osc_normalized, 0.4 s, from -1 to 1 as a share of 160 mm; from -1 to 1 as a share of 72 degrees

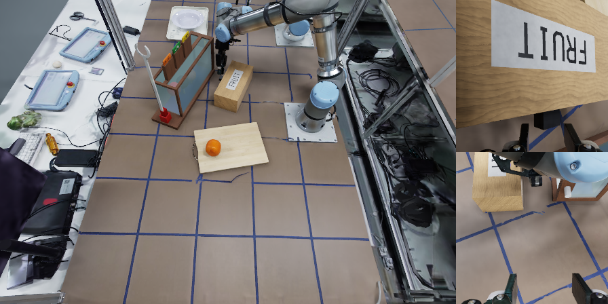R 376 -188 293, 16 39 -91, 93 -37 0, 58. L 481 118 97, 4 65 -76, 26 73 64, 38. Camera 457 1128 1017, -2 -49 -87, -100 -2 4

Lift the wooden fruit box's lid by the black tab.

[0.000, 0.000, 0.000, 0.000, 0.000, 0.000, -0.32, -0.003, 0.030, 0.007, -0.002, -0.007, 0.019, 0.14]
